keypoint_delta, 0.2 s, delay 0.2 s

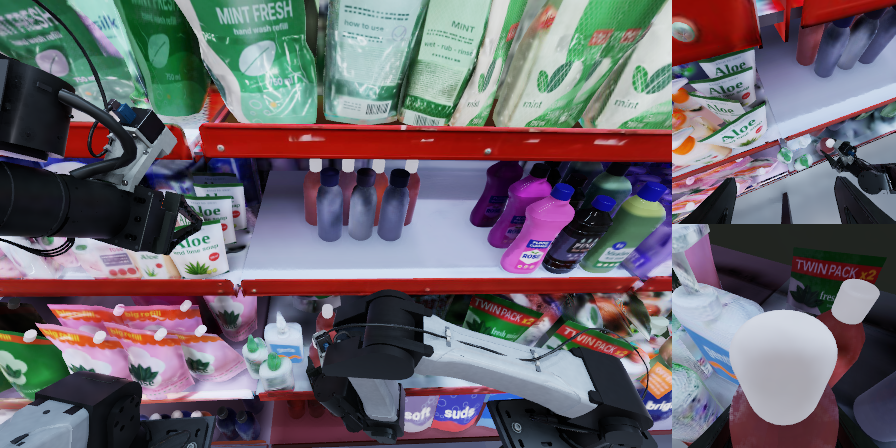R -14 704 344, -40 39 83, 88 -9 46, 60. L -211 250 303, 23 67 70, 95 -1 -31, 70. Camera 831, 2 64 77, 100 -3 0

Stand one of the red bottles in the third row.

R502356474511474517492487499 L500500500496500501504500498
